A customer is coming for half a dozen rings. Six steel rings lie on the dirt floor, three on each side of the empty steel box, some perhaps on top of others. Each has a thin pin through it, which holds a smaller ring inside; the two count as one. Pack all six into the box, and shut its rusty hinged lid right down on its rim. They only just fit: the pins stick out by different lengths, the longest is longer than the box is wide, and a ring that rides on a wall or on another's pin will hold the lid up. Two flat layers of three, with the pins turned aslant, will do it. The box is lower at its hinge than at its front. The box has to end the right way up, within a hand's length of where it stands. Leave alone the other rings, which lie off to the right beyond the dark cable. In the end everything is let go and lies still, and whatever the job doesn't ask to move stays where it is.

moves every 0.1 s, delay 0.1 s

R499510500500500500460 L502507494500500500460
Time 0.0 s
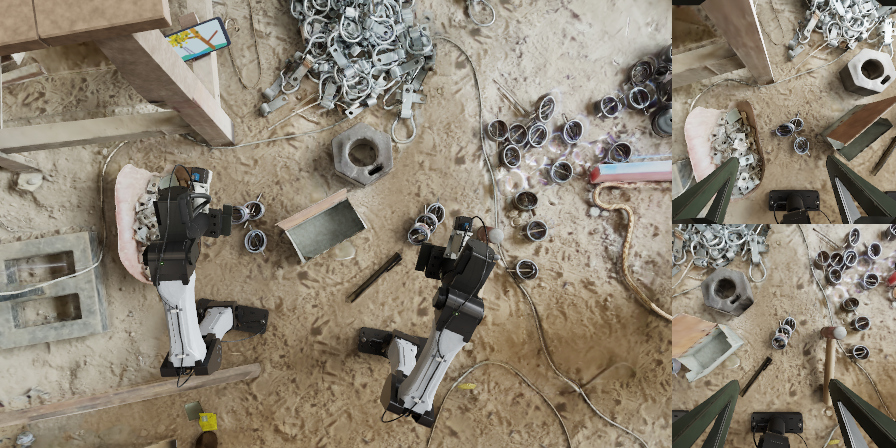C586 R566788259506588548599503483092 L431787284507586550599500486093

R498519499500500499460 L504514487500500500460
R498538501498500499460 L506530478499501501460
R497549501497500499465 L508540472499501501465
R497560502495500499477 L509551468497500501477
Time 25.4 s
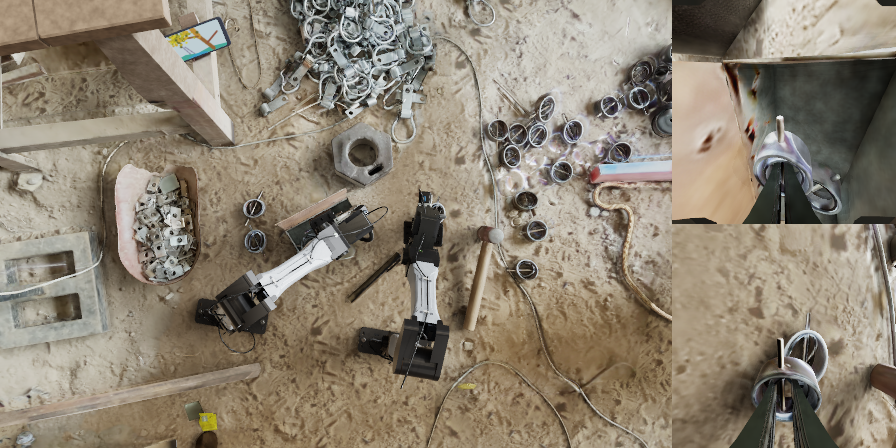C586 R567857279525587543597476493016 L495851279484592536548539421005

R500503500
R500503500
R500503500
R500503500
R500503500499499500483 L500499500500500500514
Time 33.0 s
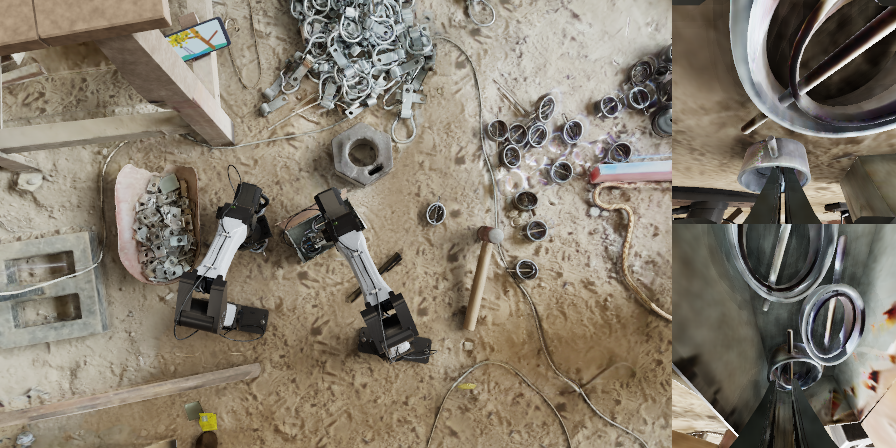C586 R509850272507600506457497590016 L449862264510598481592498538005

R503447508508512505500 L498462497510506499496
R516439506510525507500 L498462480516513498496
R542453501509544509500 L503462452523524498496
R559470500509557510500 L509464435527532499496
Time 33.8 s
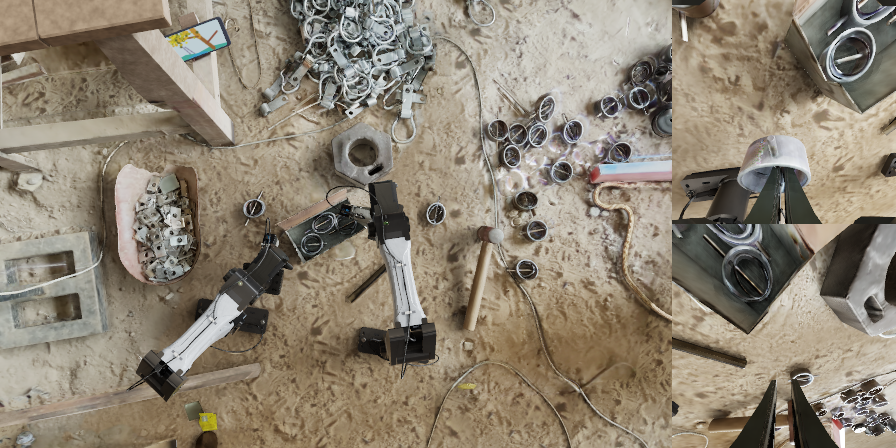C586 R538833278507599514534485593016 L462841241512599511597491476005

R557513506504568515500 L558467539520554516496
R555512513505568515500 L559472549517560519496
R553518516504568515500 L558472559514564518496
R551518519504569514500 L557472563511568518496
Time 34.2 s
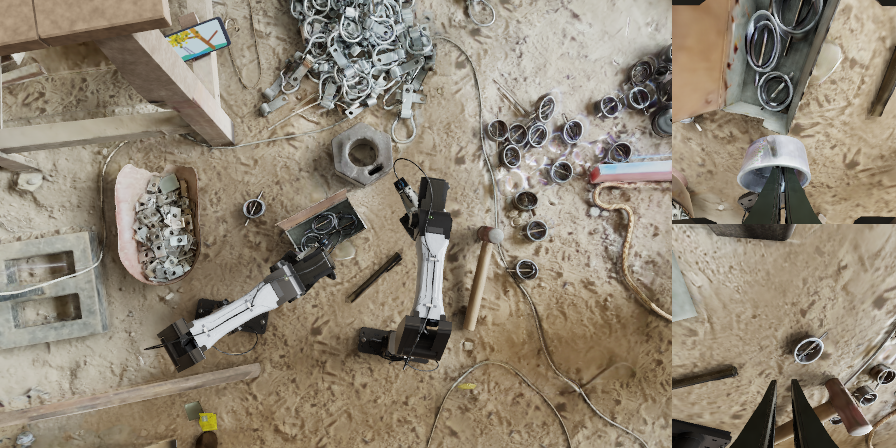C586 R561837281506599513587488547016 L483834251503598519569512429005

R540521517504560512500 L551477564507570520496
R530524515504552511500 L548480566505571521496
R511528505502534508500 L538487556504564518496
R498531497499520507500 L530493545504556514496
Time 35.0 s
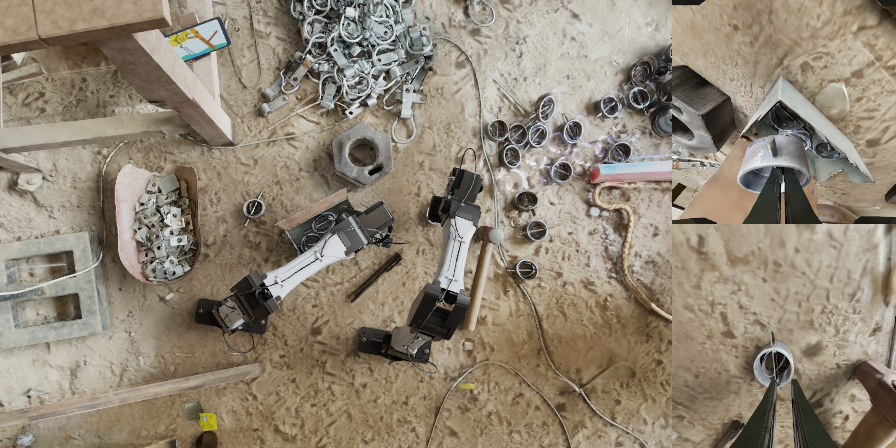C586 R577850285505599511598498480016 L510837275494598520469518406005

R493507496499502503500 L492495507502503501496
R492507495499502503500 L493494507
R494505497499502503500 L493494506
R495503498 L493493507
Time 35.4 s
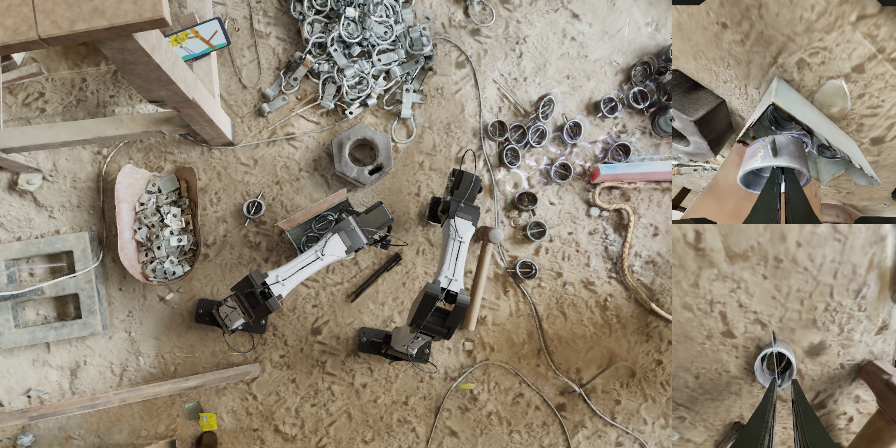C586 R576851284503599510598499478016 L509839275493598520466517407005

R497501500 L494492506
L496492504
L499492501
L500492500
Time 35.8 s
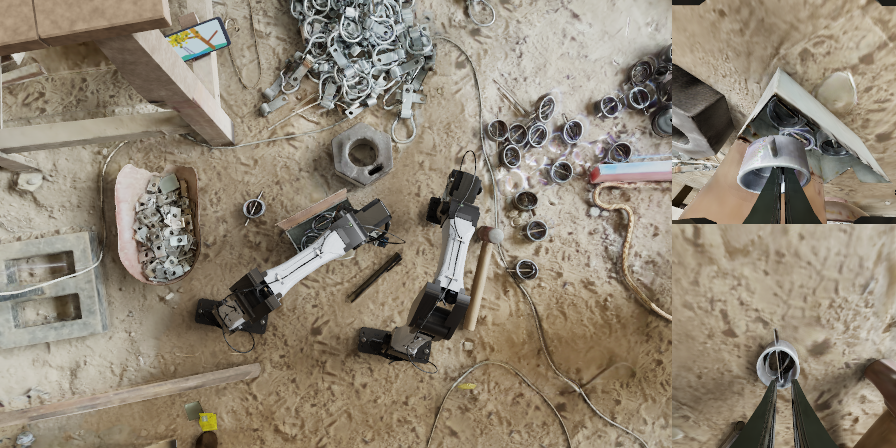C586 R576852284502599510597501477016 L508839276492598521465517408005

L500492500
L500493500
L500496500
hold
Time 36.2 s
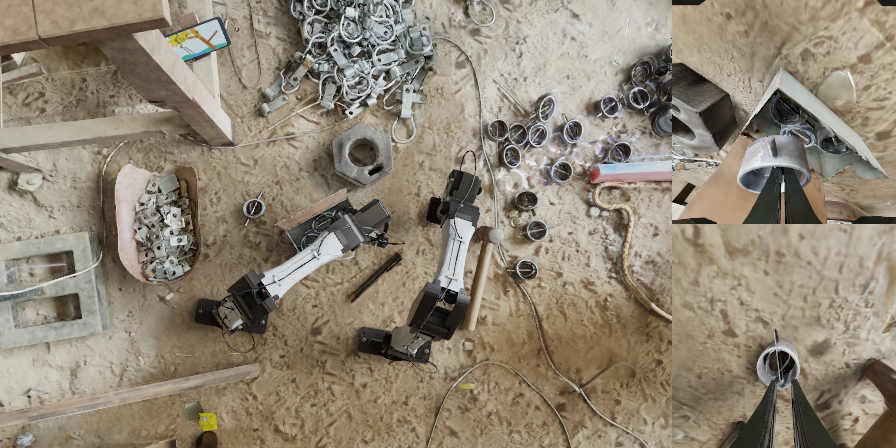C586 R576852284502599510597501477016 L508837276494597522465518408005

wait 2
R497507499498498500500 L500509499496498501496
R494515499496497501500 L499518499494496501496
R496519499495498501500 L500526499493496503496
R497519499496498501500 L501534498492497505496
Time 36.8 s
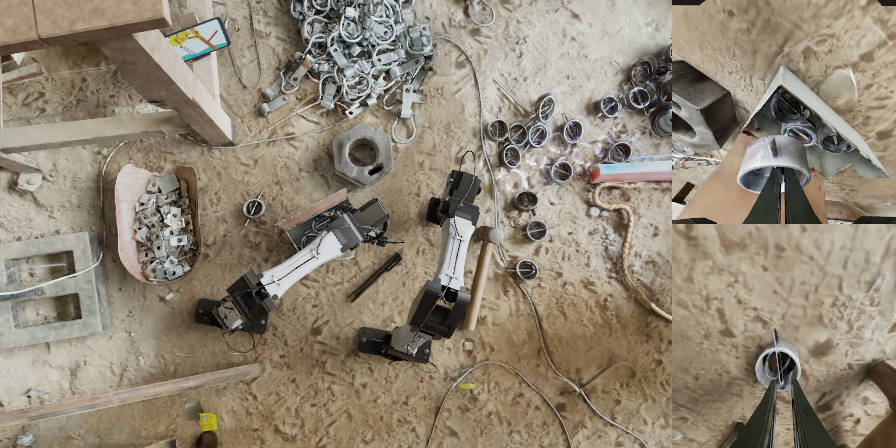C586 R575854283501600508597501477016 L507837277494597522466518408005

R499516500497499500500 L503540497491498506496
R500514500497499500500 L504541498492498506496
R500513501 L506533498494498504496
R501513501 L507527498496498502496
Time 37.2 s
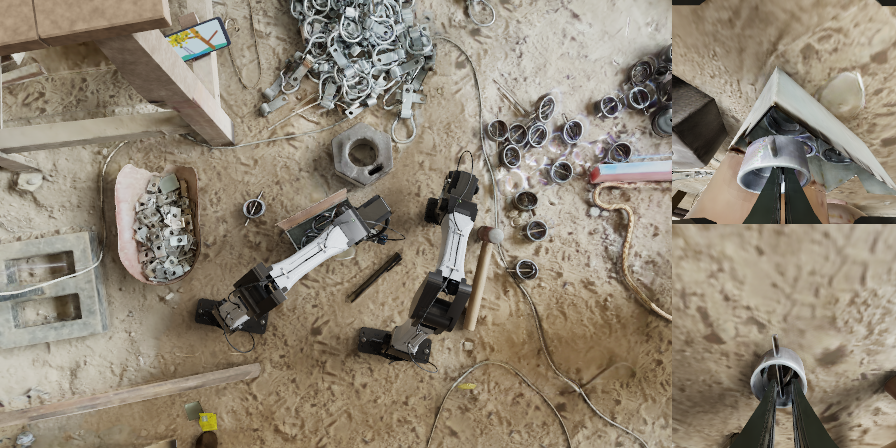C586 R575859283500600505597501477016 L507844277490598518466513407005

R501508501 L506520497496498501496
R501505500 L504517496496498502496
R501504500 L503517494496498502496
R501504500 L503516495496498502496
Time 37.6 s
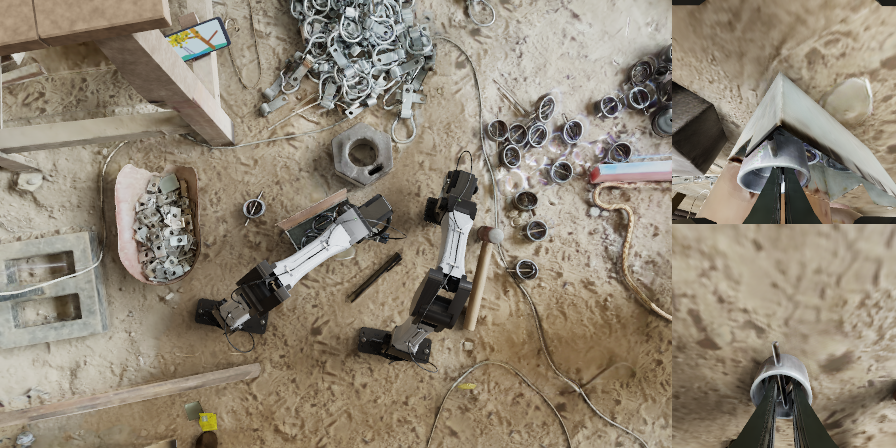C586 R575861283499600504597502477016 L508846278490598518466513407005

R501504500 L502516495496498502496
R501504500 L502516495496498502496
R501503500 L502513496496499502496
R501502500 L502507497
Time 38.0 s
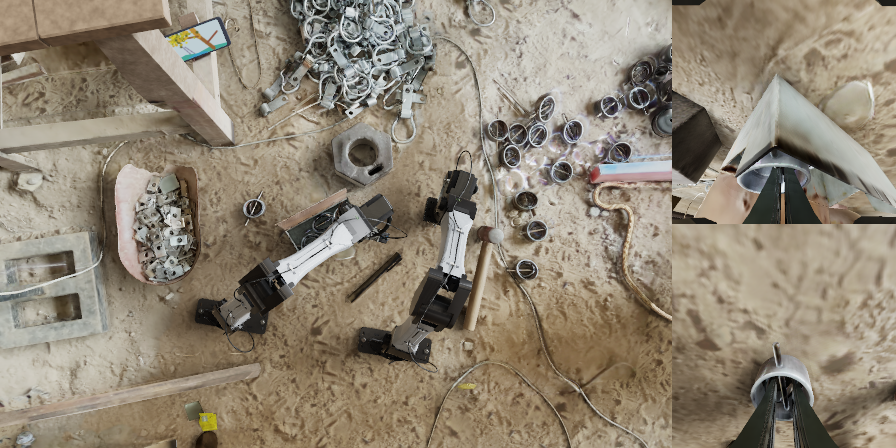C586 R575861283499600504597502477016 L508849278488598515467511406005

L502502499
R502501499 L502498500
L501497500
L502497501
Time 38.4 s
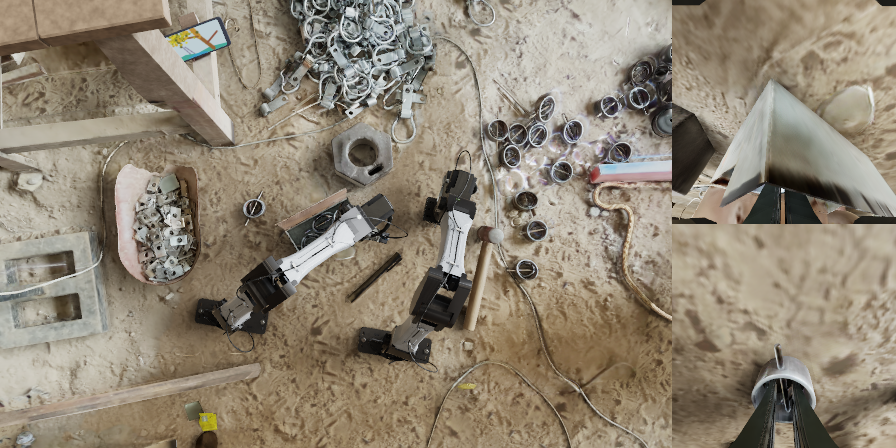C586 R575862283499600504597502477016 L508851277487598513468509406005

L502497501
L502498501
hold
hold
R501500499499500500483 L500500500501500500514
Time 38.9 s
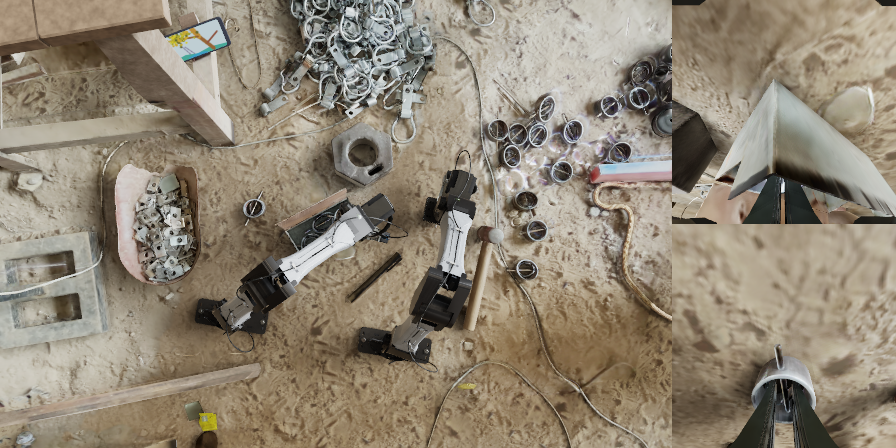C586 R575862283499600504598501478016 L509850277488598514468509406005

R501500499499500500483 L500500500500500500514
R498499501 L499500499500500500511
R497499501
R497499501
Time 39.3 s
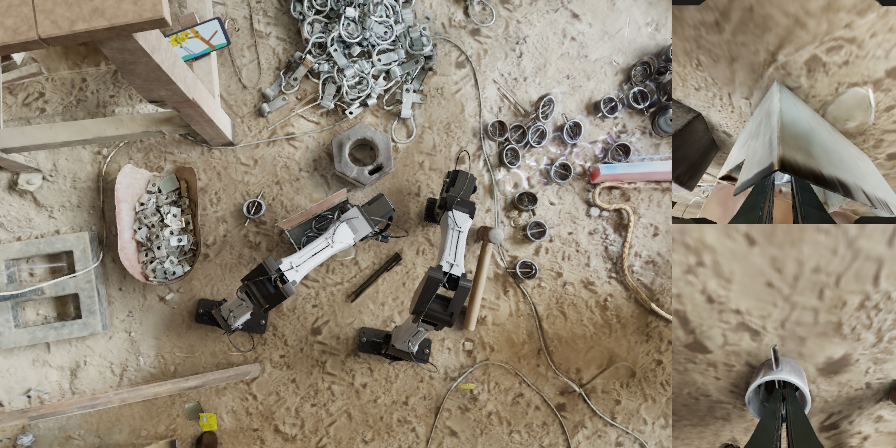C586 R576862283501600503598499478005 L509850278488598514468510406017

R497499501 L498501499
R498480508503500501496 L502482501502500498500
R499462514506499500496 L506464503503500496500
R489454509507492500496 L500450495508494491500
R479452504509485500496 L493444486512489486500
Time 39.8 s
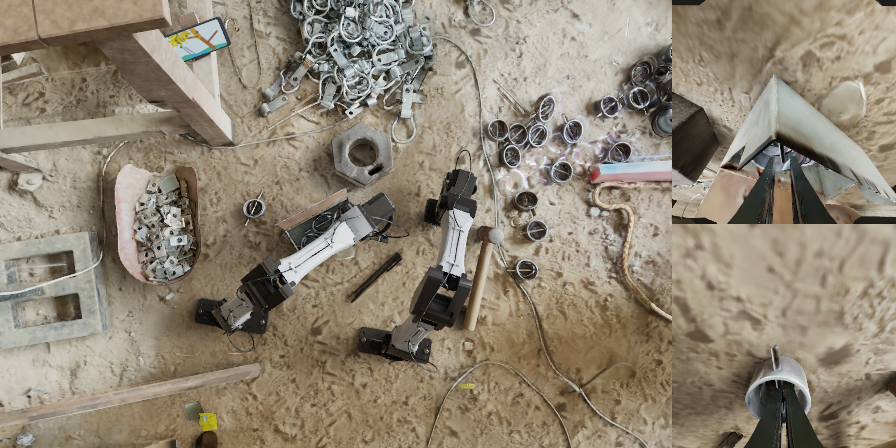C586 R575861281500600499598500478005 L509848277487598513468508406018

R456446495512474501496 L475442473516480476500
R439441491515466501496 L462444468520474467500
R427443486515461502496 L445453469516469465500
R424449484514460501496 L435462473510467466500
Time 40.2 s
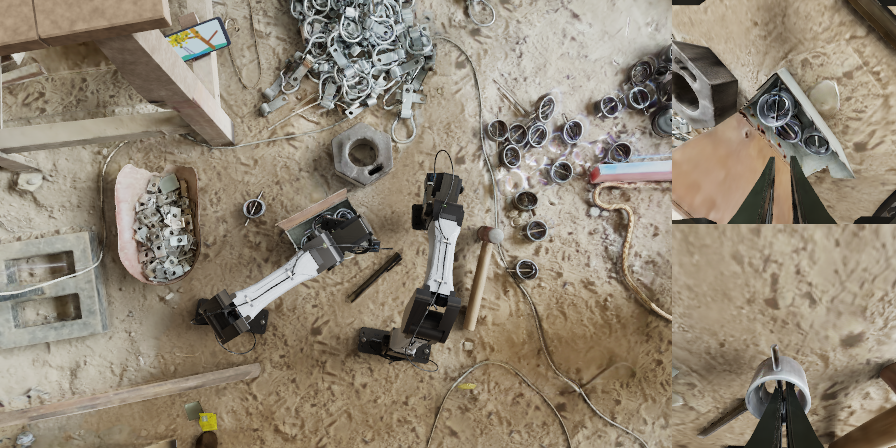C586 R561848279498600505600501505005 L501828269511595531491532406018

R424457482512460501496 L430477480503468469500
R424461480511460500496 L428487486498469471500
R422459484512460500496 L429496492493471474500
R420455488514460499496 L431502495489473476500
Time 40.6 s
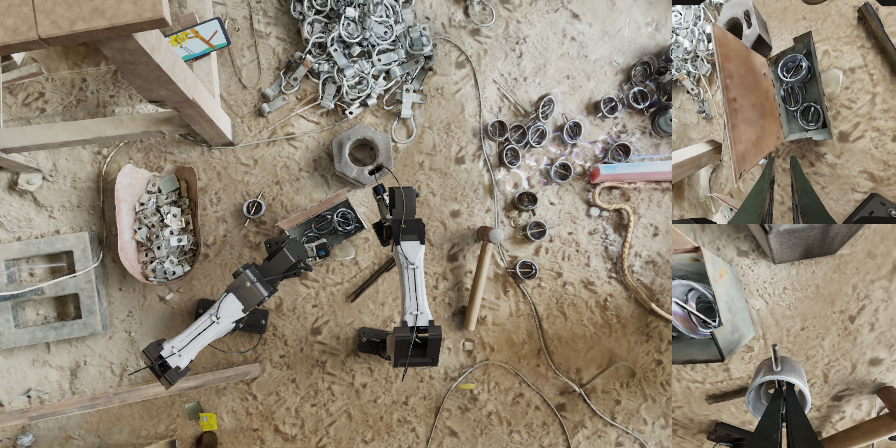C586 R536837273494599512588499547005 L476818263528585545535535413018

R420462488512460499496 L434515502483475482500
R420466490511460498496 L440524507480478485500
R421470491511461497496 L454529524481479491500
R421477492511461495496 L464532537482479497500
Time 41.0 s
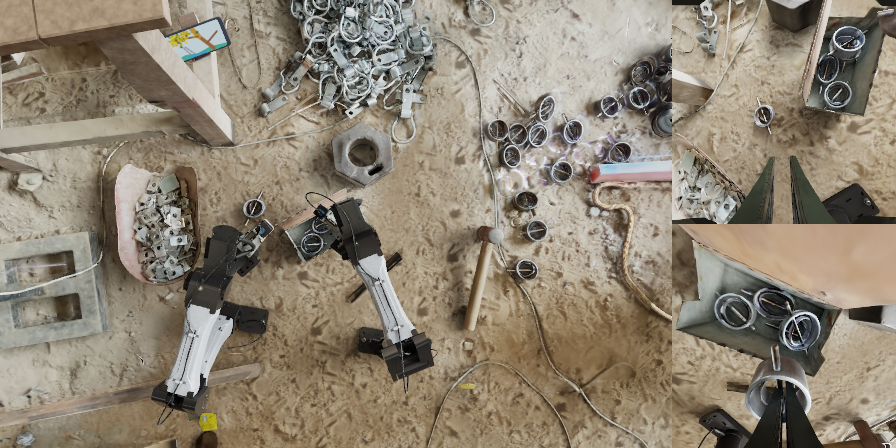C586 R507831267489599513557495582005 L449821267524587543572513432018

R433490495509465495496 L485540548485479504500
R446498497509469495496 L498542555489476511500
R474508500506481496496 L505539546493476512500
R492515502505491498496 L506537536496476511500
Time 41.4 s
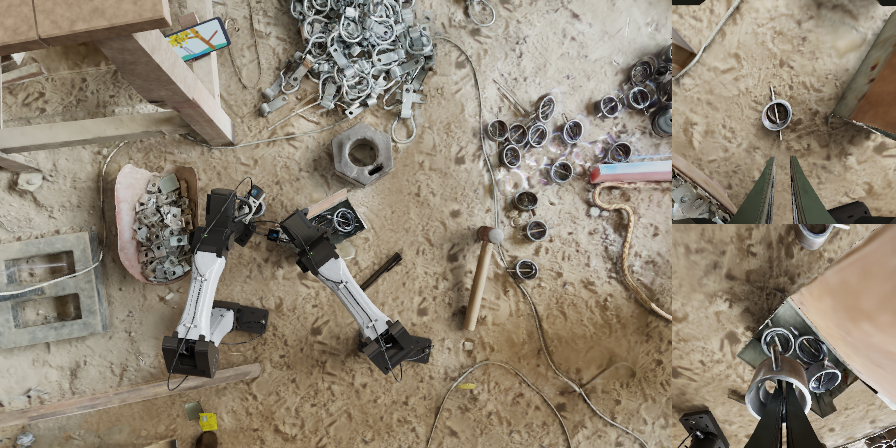C586 R486833262490599512522490597005 L445838281513595527584504446018

R502508503504497499496 L499532518498482508500
R505503500 L496529507499488506500
R502495502503499500496 L494519500499493504500
R501493503503500501496 L495515495497496503500
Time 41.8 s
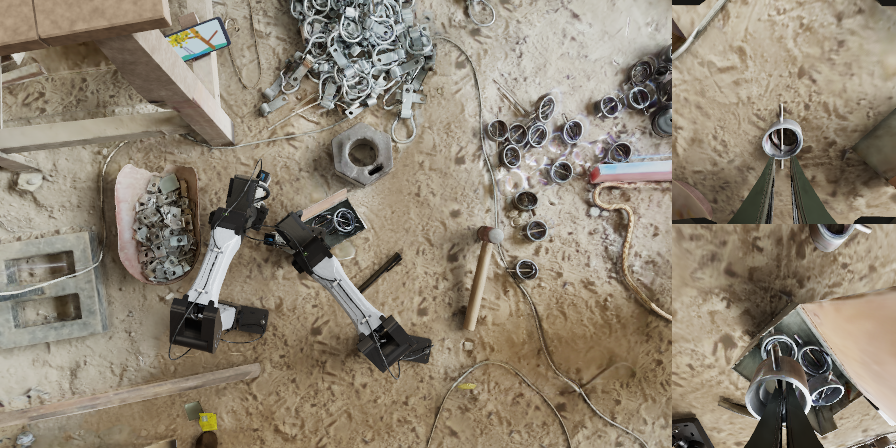C586 R485837262492599513517489598005 L447847288503597526591508459018

R501493503503500501496 L496508497499498502500
R500494502503500501496 L497506498
R500494501 L497506497
R500494501 L497506497
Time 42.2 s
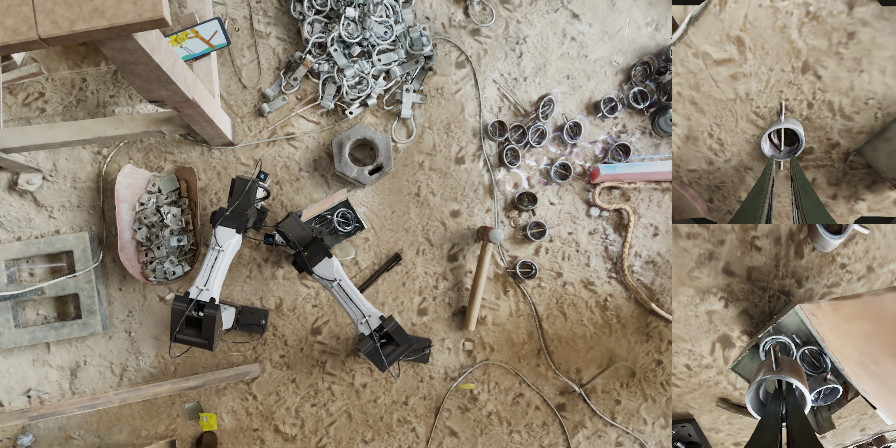C586 R485837262492599513516488598005 L446849287501597524592508461018

R500493500 L498504498
R499493500 L499502500
R499494500
R500496500
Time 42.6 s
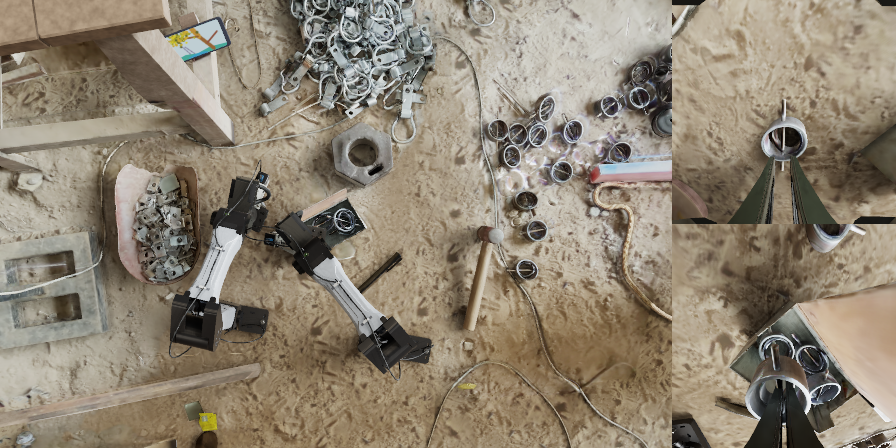C586 R485836262492599515516487598005 L445850287500597524592509462018

hold
hold
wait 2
R499507501500506499496 L501506503499501501500
R499513501500512498496 L503512507499503501500
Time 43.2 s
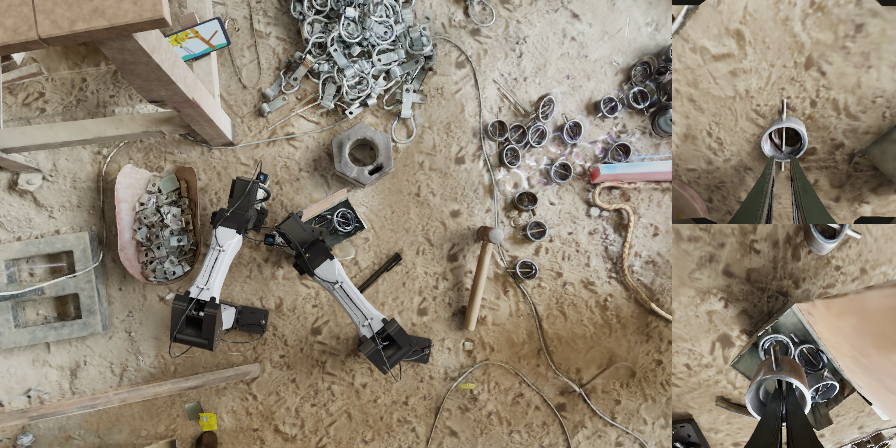C586 R485836263491598515516486598005 L445851287500597524592509462018

R500521501498512496496 L502515506498502501500
R501528499495509494496 L501513503497502501500
R502535500493506493496 L501512501497502501500
R502539500492504492496 L501512501497502501500
